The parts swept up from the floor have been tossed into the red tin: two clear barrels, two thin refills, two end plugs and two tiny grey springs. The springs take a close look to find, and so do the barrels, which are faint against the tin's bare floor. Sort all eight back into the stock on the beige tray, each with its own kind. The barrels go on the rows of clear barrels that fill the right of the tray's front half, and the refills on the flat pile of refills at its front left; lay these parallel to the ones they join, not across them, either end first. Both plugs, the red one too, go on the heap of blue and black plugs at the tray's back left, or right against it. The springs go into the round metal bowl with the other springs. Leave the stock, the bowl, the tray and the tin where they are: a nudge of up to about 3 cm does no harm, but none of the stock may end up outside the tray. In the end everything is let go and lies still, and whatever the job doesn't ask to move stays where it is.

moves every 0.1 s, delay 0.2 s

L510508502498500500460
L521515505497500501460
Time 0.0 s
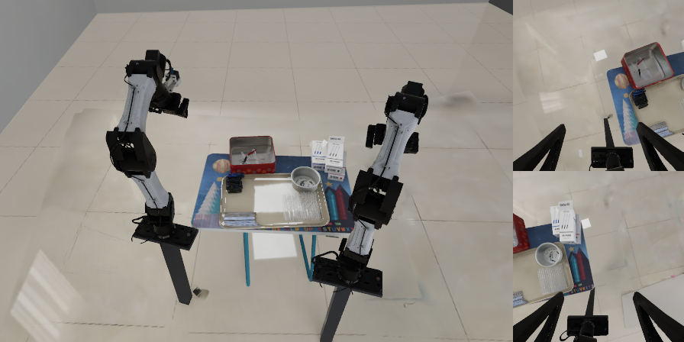C543 R599664452514588546597497475095 L426663498511587548597502475095

L531523507495500501460
L533524512496498501464
L531523515497496501473
L531523517497494501490
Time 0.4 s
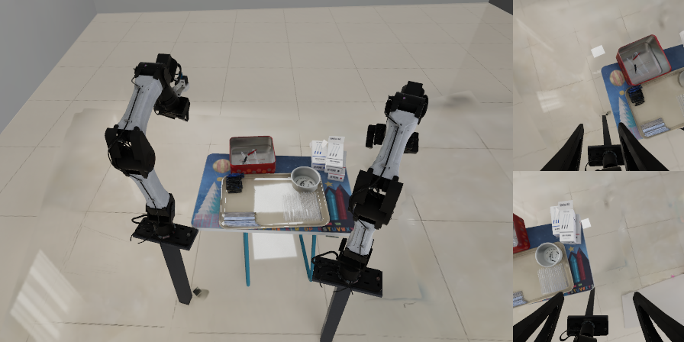C543 R599664452514588546597497475095 L434668497512590542596501471039

L532523517498494500500
L533524517497494500500
L522516513499495500500
L523515513499495500500
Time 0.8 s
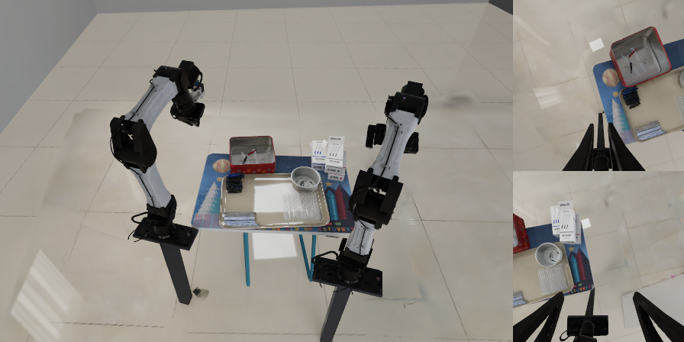C543 R599664452514588546597497475095 L445677500510593536596501471020

L525517513499496500500
L532523513497496501500
L525518511498497501500
L525517512498496501500
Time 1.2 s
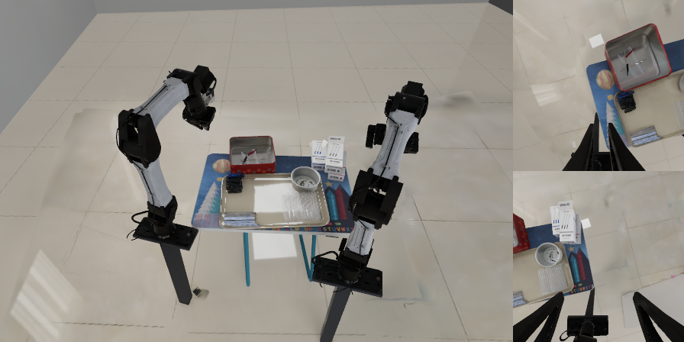C543 R599664452514588546597497475095 L453683502508594532596501472020

L527515513499496500500
L533518514498497500500
L527513513
L527512513499497499500
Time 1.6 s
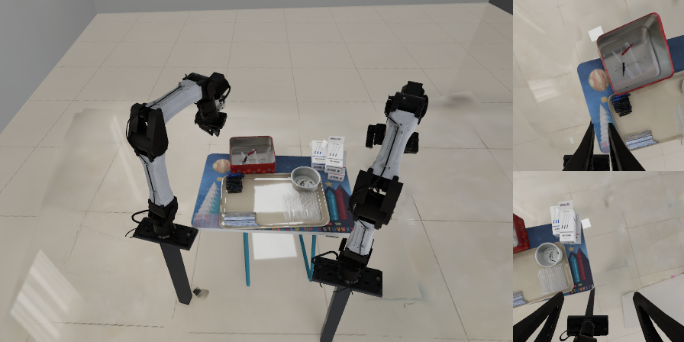C543 R599664452514588546597497475095 L461691504506596526596502473020

L529511514499497499500
L536516515498497499500
L528514511
L525514509498498500500
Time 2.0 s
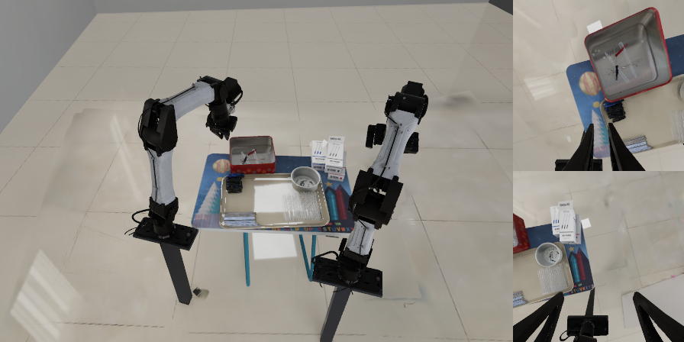C543 R599664452514588546597497475095 L470696507505597522596501473020

L524510509499498500500
L526509510499498499500
L524512507498499500500
L518511505
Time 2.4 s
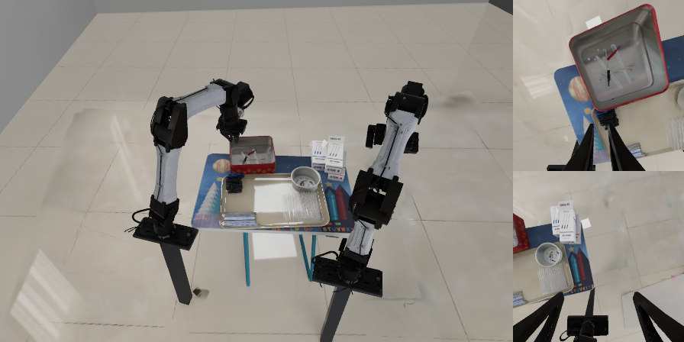C543 R599664452514588546597497475095 L478702509504598519596501474020

L515507505498498500500
L513505504
L513504503
L511505501
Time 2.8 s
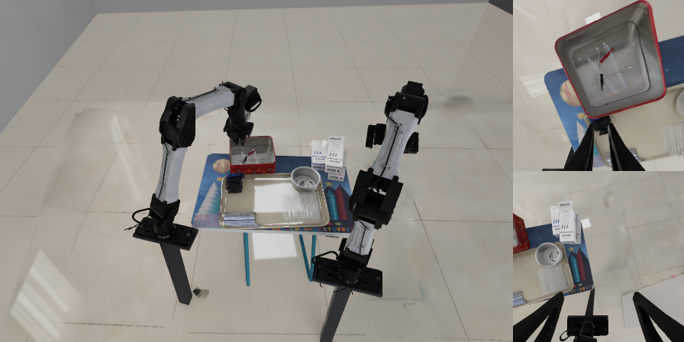C543 R599664452514588546597497475095 L483706511503598518596501474020

L511505501498499500500
L511505502
L509505502
L506504500
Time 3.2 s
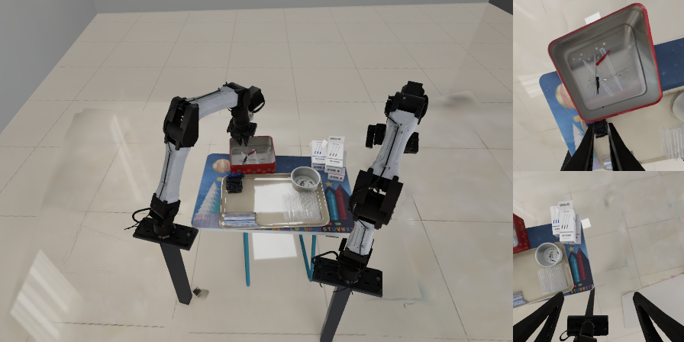C543 R599664452514588546597497475095 L486707511503598517597501474020

L505502499
L504501499
L504500499
L504500499
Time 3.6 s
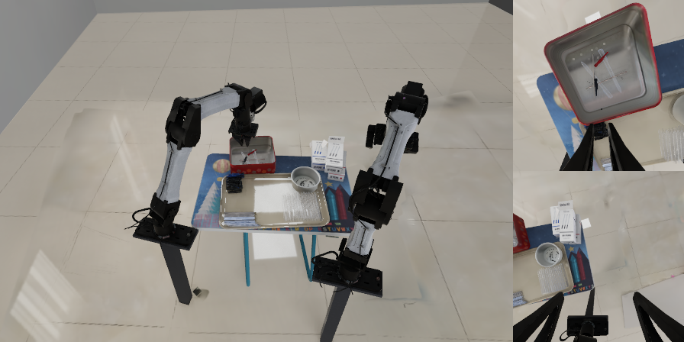C543 R599664452514588546597497475095 L487708512503599517597501475020

L504500499
L503501499
L501502498
L500501499
L499500499
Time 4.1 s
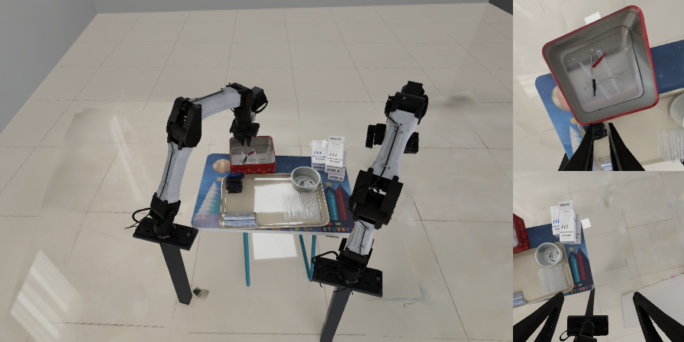C543 R599664452514588546597497475095 L488708512504599517597501475020

hold
hold
L501504508500508500500
L503509515500516500500
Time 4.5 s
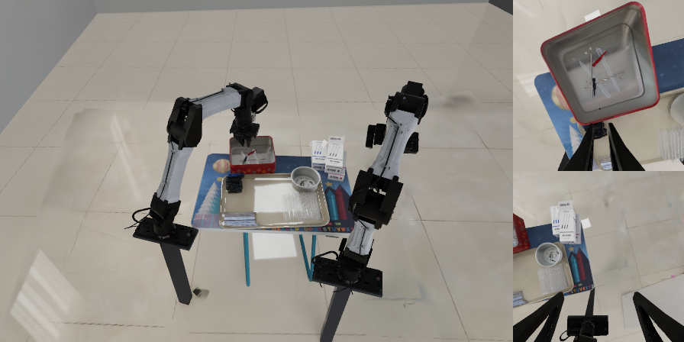C543 R599664452514588546597497475095 L488708512503599516597501475020

L505512521501523499500
L504515524501527499500
L504513527502529499500
L506510528504530498500
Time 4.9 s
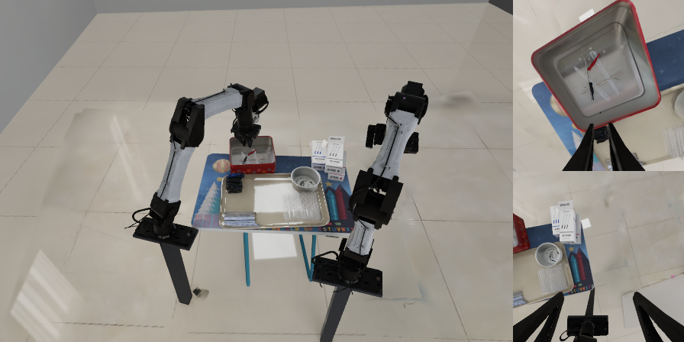C543 R599664452514588546597497475095 L489711514505599513593501462020

L508510528504531497500
L508511526504532498500
L508512526504532498500
L507514525504532498500
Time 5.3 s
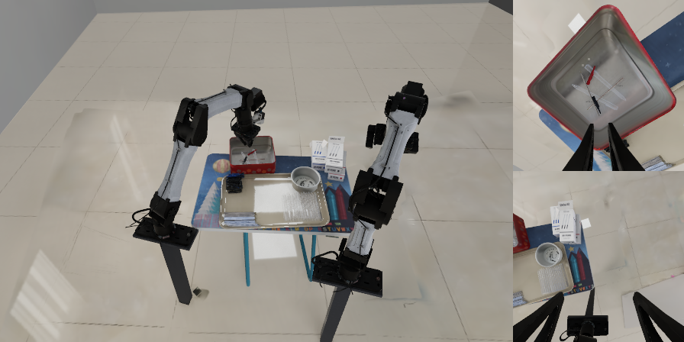C543 R599664452514588546597497475095 L490716521509599512580500439020

L506516523503532498500
L506516523503532498500
L505517520503530498500
L504517515503528498500
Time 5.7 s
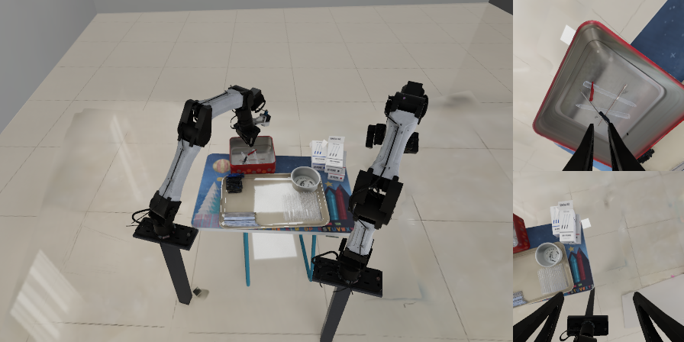C543 R599664452514588546597497475095 L491720528512599510559501419020

L503515510502524498500
L504512509502518498500
L504509509502514497500
L503508508502510497500
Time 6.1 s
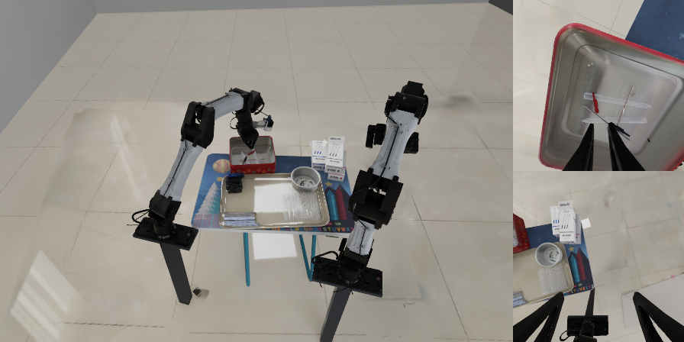C543 R599664452514588546597497475095 L492726531514599507538501408020

L503509508502509497500
L502510508502507497500
L502512507501507498500
L501511505500505498500
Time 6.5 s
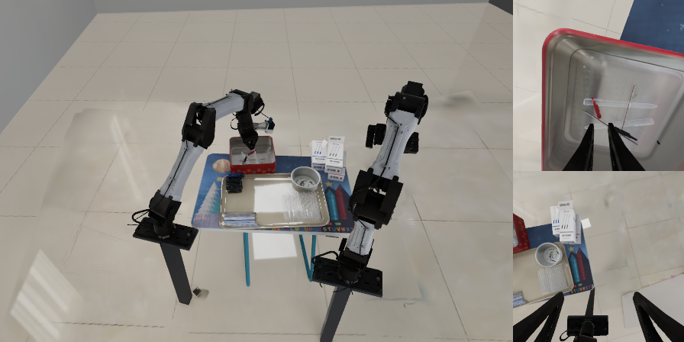C543 R599664452514588546597497475095 L492728532515599506529502404020

L500510504500504498500
L500506504500502498500
L500503505
L500504504
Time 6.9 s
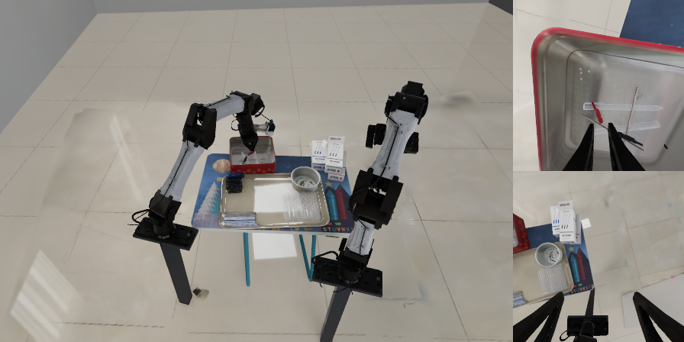C543 R599664452514588546597497475095 L493730533516599506525502403020

L500504503
L500503503
L500502502
L500502500
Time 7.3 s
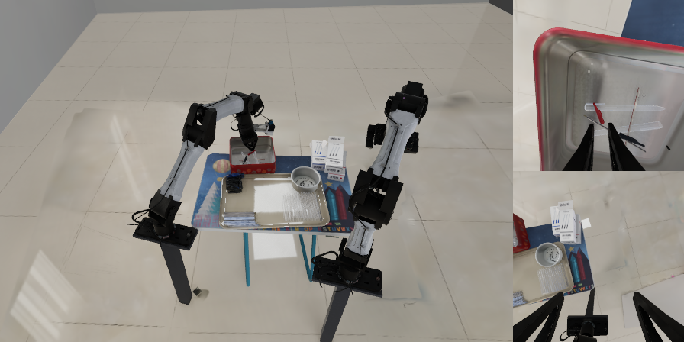C543 R599664452514588546597497475095 L492730533517598506525502403020

L500503499
L500503498
L499503498
L499502498
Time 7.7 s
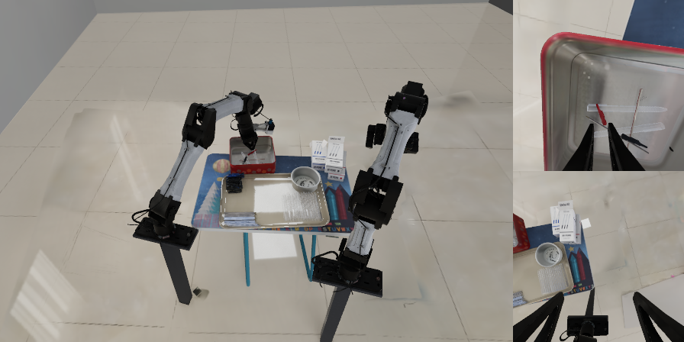C543 R599664452514588546597497475095 L493730534518598507524502403020

L499502498
hold
hold
hold
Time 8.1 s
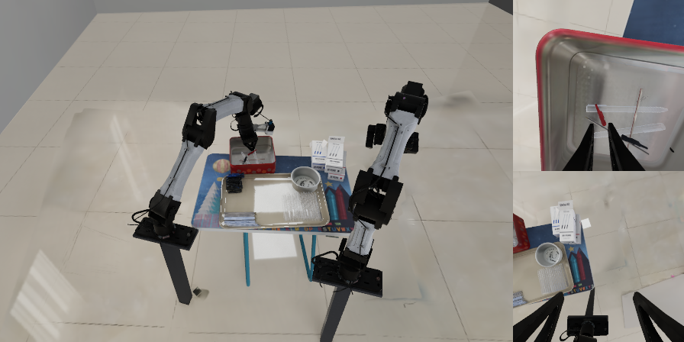C543 R599664452514588546597497475095 L493731534518598506524502403020

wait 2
L500504500499498500500
L501510500498497501500
L501515500497497501500
L501519500497497502500
L501513501498498501500
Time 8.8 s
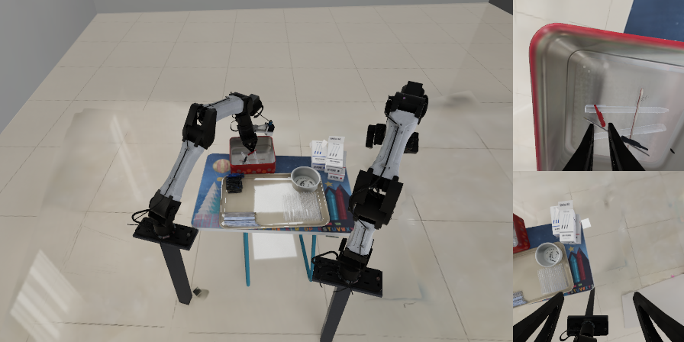C543 R599664452514588546597497475095 L492732534517598505525501403020

L502506503
L503501504
L503502504500499500500
L503502504
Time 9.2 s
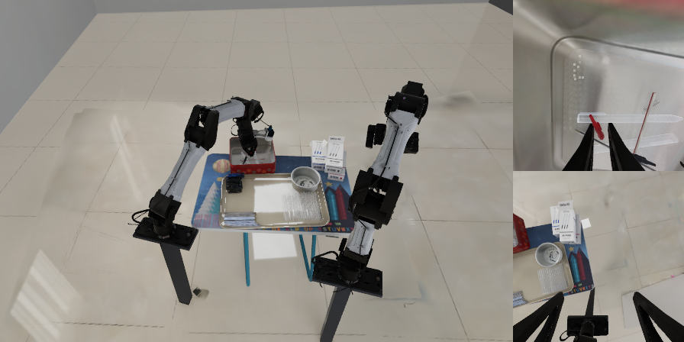C543 R599664452514588546597497475095 L492738533515599501526498403020

L503502504
L502503501
L501503501
L501503501500499500480
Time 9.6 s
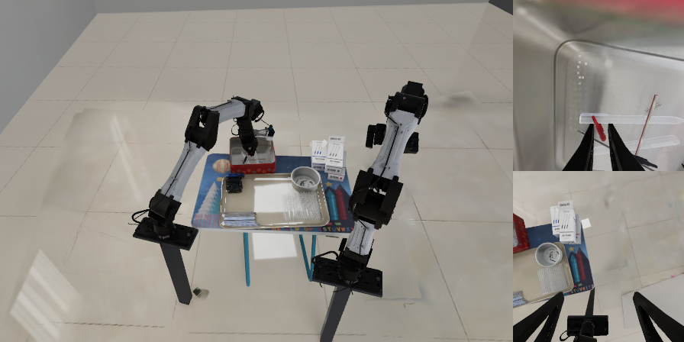C543 R599664452514588546597497475095 L492738533515599502526498403020

L501503500500499500480
L501503499499499500493
L500503499
L500503499
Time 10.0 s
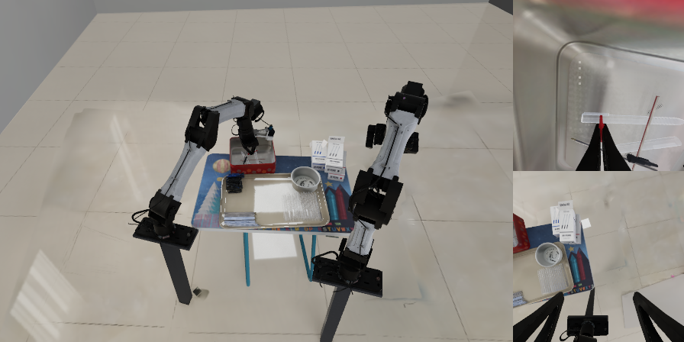C543 R599664452514588546597497475095 L492738534515599503526498404004

L500502499
L500497499500500500496
L500492499501500499497
L500480499503500498496
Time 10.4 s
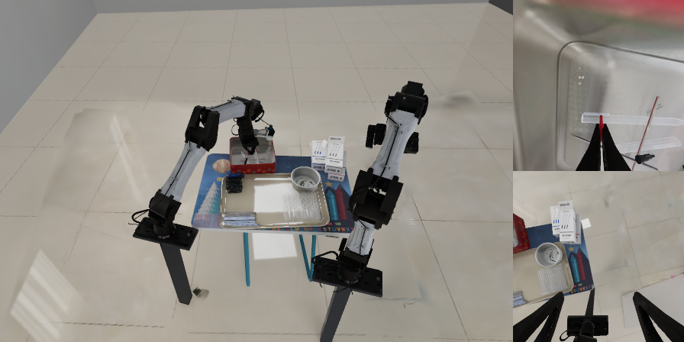C543 R599664452514588546597497475095 L492738534515599502527498404004

L500468499505500497497
L500456499507500496497
L500444499509500494496
L501437501510500493496
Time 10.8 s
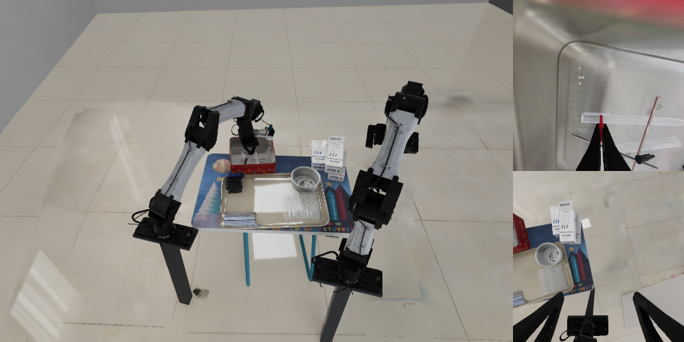C543 R599664452514588546597497475095 L492738534515599502527498404004

L502434503512500493497
L502445503510500494497
L501459502507500496497
L499469501505500497497
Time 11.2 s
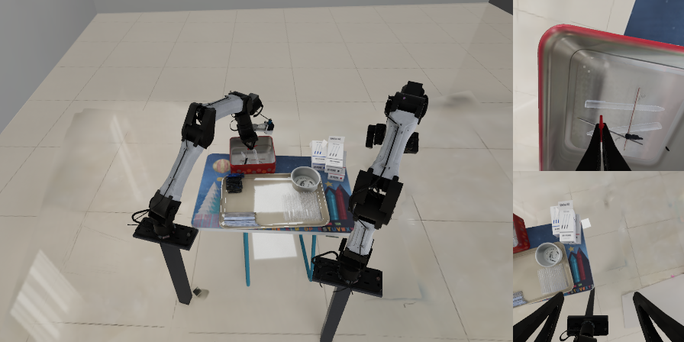C543 R599664452514588546597497475095 L492729534518598507527502404004

L499472500505500497497
L500472501505500497497
L500472501505501497497
L501473501505501497497
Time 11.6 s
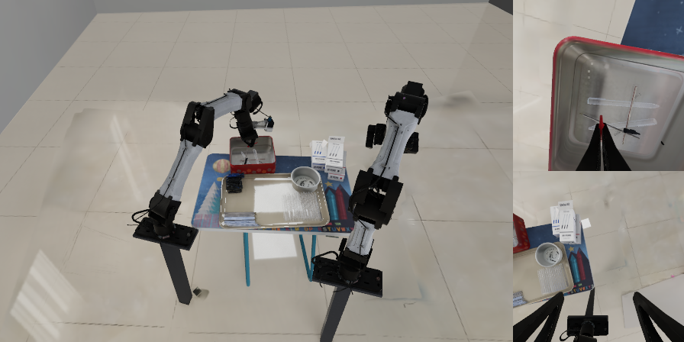C543 R599664452514588546597497475095 L492727534519598508528502404004

L501476501505501497497
L500484500503501498497
L499495500
L500505500
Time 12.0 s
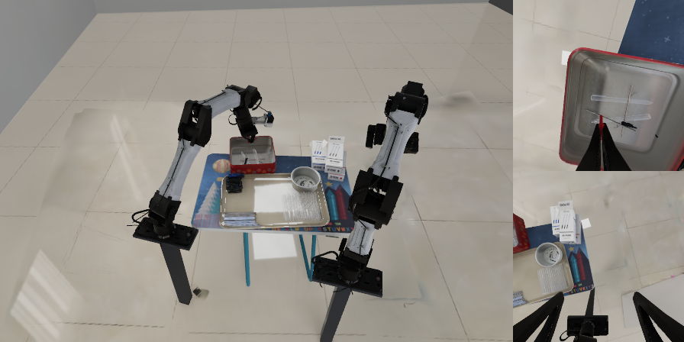C543 R599664452514588546597497475095 L493720534522597512528506404004

L500508499
L500508499
L500508499
L500507500
L500507500
L500507500
L500507500
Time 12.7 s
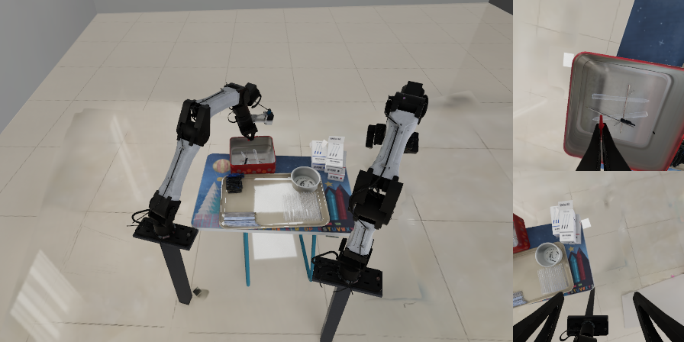C543 R599664452514588546597497475095 L493718534523597513527507404004

L500507500
L500506500
L500503500
hold
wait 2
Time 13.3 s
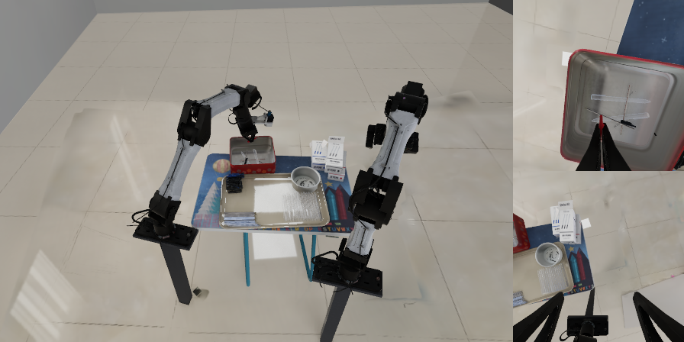C543 R599664452514588546597497475095 L493720534522597512527506404004

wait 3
L500487500503499499497
L500475500505498498497
L496463489503497500497
L491450478502496502497
L486452465499495504497
L484458457498495506497
L483470458496495507497
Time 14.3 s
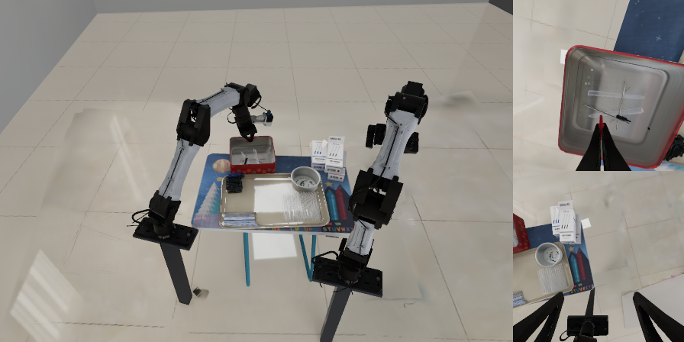C543 R599664452514588546597497475095 L491717530520597510528504404004

L480483457497495507497
L479489458498495506497
L478489456500495505497
L483482461504495502497
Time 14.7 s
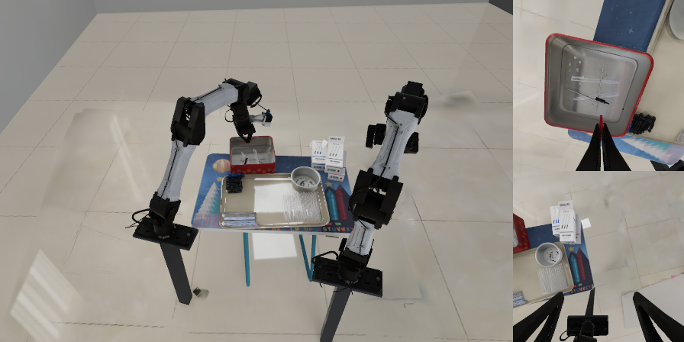C543 R599664452514588546597497475095 L488711517514599504530500405004

L486480464506494501497
L486482466506494501497
L486490466505494501497
L485498466505494502497
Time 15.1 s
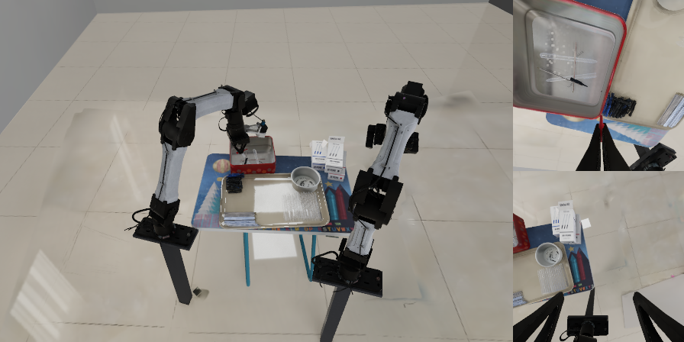C543 R599664452514588546597497475095 L482710501509600501532498405004

L486502469505494502497
L491512482505494501497
L496522495505494501497
L498529504505494501497
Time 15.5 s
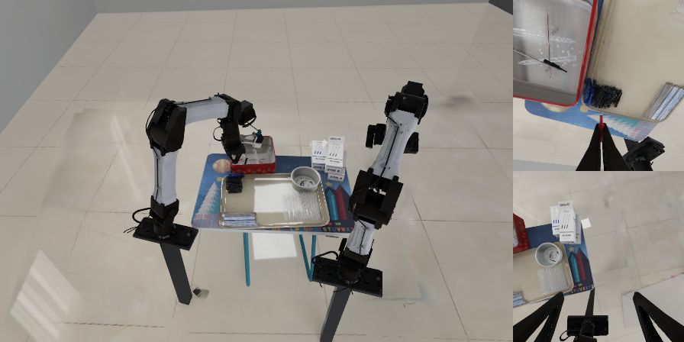C543 R599664452514588546597497475095 L478712488505600500535498406004

L500521507505495500497
L502520508504497501497
L503519507503497502497
L501521505502498503497
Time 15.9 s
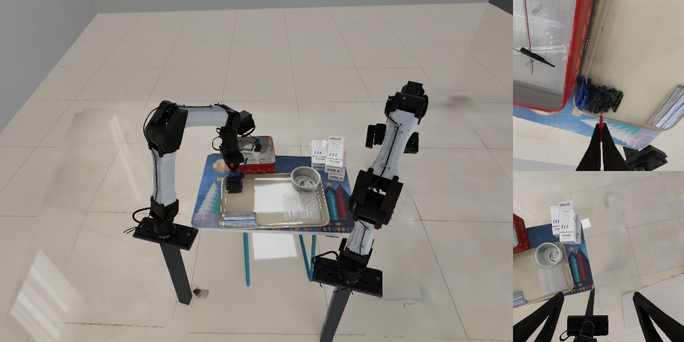C543 R599664452514588546597497475095 L476720486504600500538499408004

L499520503502498503497
L498516504502498503497
L498510504502498502497
L498508504502498503497
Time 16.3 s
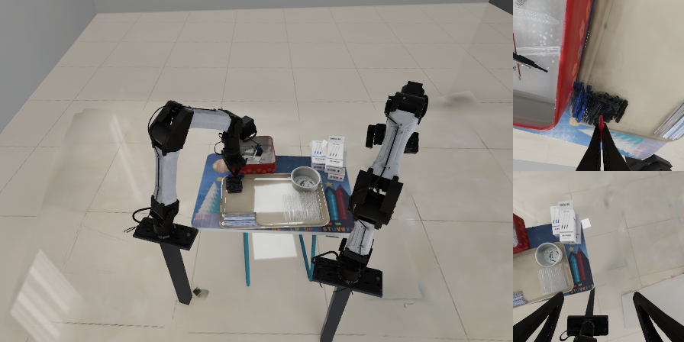C543 R599664452514588546597497475095 L477726487503600499539498408004

L497509503501498503497
L497510502500499504497
L497511502500499504497
L496509502500499504497
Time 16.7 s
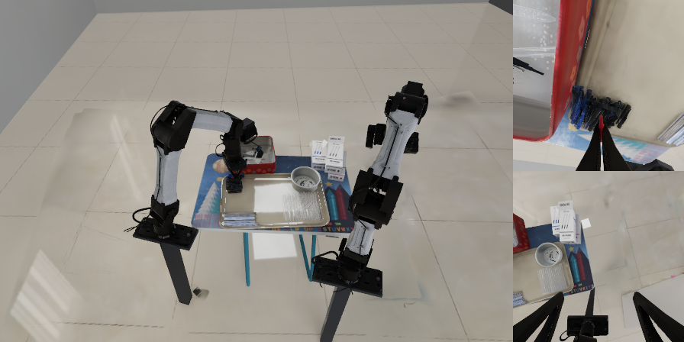C543 R599664452514588546597497475095 L478729487503600499539498408004

L497505503501499503497
L498502503502499503497
L498500504503499502497
L498499504503499502497
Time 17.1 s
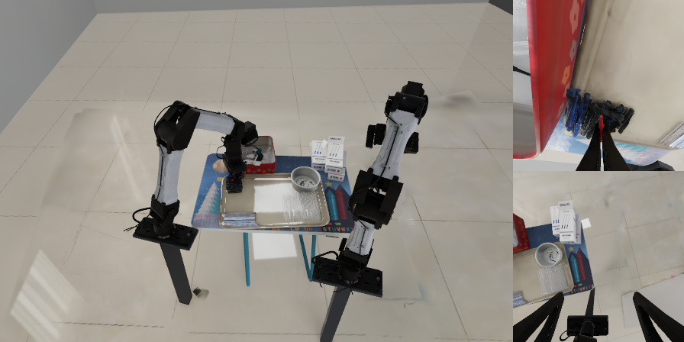C543 R599664452514588546597497475095 L477732487500600496539496408004

L498499504503499502497
L498499503502499502497
L498499503
L499498502
L500499501
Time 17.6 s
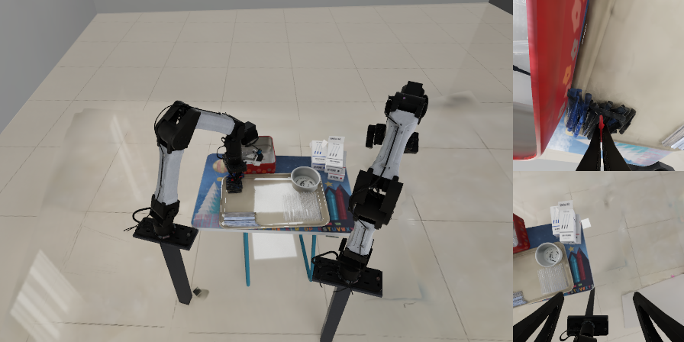C543 R599664452514588546597497475095 L477732487499600497540498408004

L500499501
hold
hold
hold
